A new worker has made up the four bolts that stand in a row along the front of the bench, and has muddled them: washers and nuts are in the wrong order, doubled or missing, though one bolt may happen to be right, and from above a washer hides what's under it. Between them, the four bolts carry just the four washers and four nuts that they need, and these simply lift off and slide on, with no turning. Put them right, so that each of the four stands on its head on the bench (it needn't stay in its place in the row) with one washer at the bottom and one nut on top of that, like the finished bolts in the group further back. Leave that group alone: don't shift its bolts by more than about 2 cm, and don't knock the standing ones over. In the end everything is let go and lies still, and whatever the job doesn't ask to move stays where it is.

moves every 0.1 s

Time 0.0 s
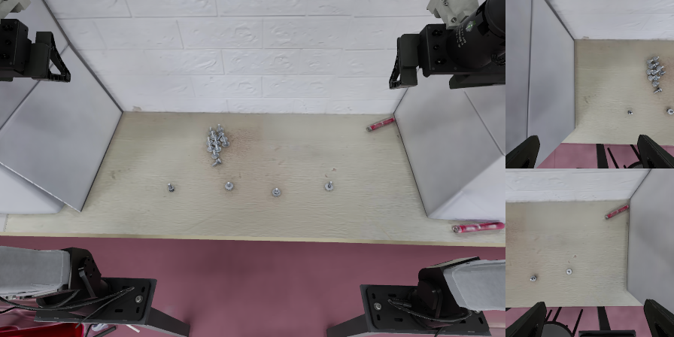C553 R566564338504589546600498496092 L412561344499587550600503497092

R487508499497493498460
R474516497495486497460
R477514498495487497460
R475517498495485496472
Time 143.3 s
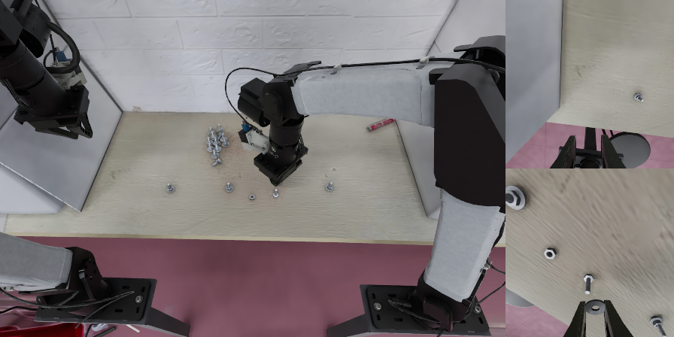C553 R512626333498600498570503571018 L414592341498599515599500511025

R499502498
R498502498
R499502498
R499502498
R499502498
R498502498
R499502498
R498505497
R497507496499499499500
R497509494
R498509495499499498500
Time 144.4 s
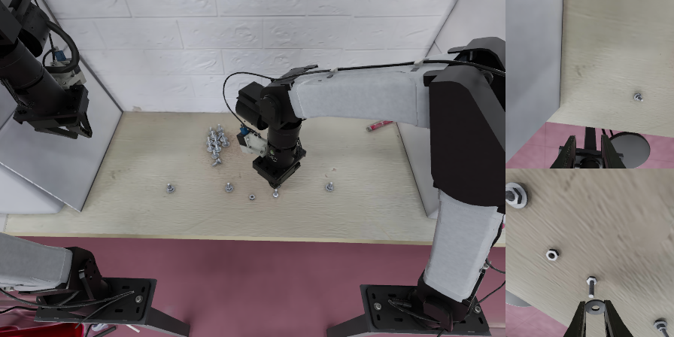C553 R511627332498600498569503572018 L414592341498599515599500511025

R499509496
R499509497498500498500
R500507498
R500505499
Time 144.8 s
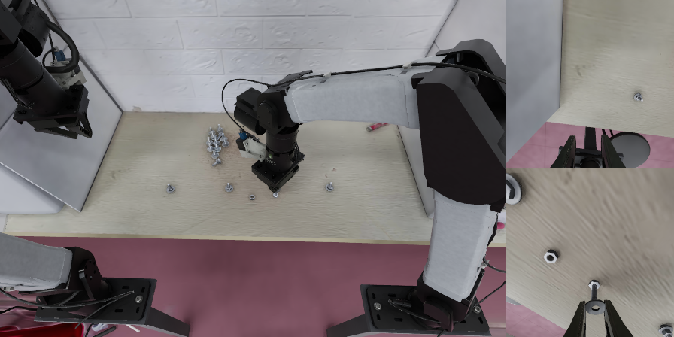C553 R511630332500600496569503573018 L414592341498599515599500511025

hold
hold
hold
R499500499
R499501499
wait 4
R500503499500500499500
R500505499499500499500
R501504499
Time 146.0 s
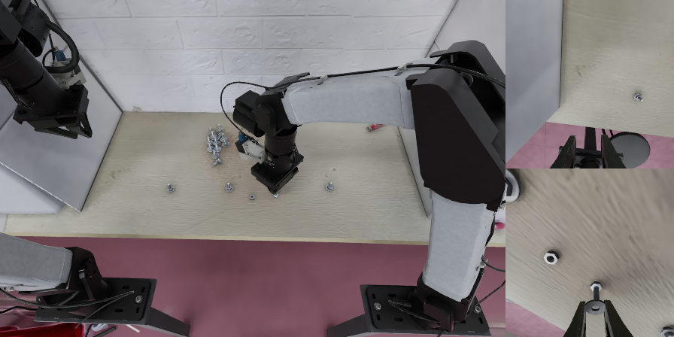C553 R511631331501600495568503573018 L414592341498599515599500511025

R501502500
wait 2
R501503500500500499500
R501506499499500498500
R501507499
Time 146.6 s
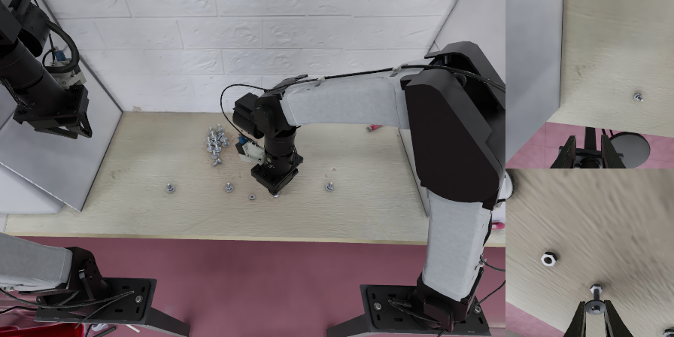C553 R511632331502600494568503573018 L414592341498599515599500511025

R501507500
R500507502501500501500
R500507502
R502506500
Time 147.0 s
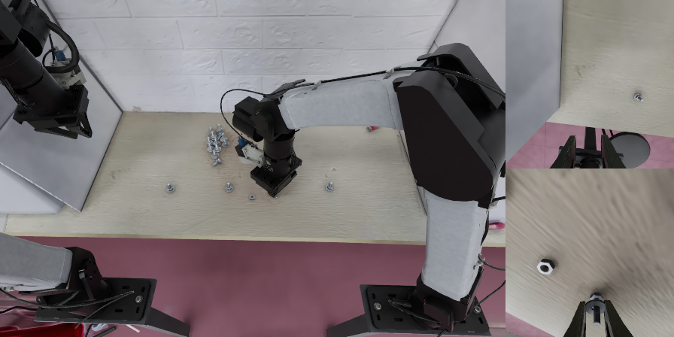C553 R511634331501600495568503573018 L414592341498599515599500511025

R502503500
R502502500
R501502500
R502502500
R501502500
R502502500
R501502500
R501501500
R501501500
hold
hold
hold
hold
R501501500
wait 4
R501501501501500500514
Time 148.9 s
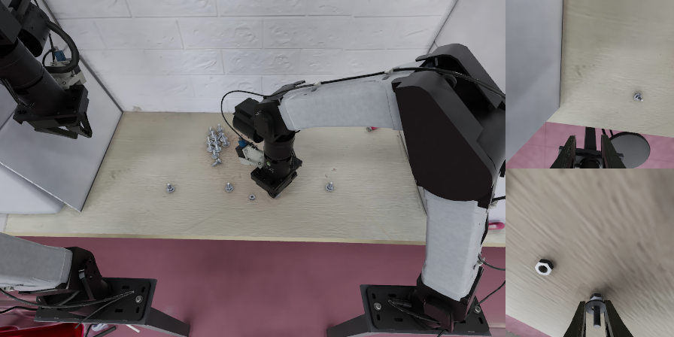C553 R511635331501600494568503573021 L414592341498599515599500511025

R501500501501500500514
R501500500500500500508
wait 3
R497486504502500502500
R494474507504500504500
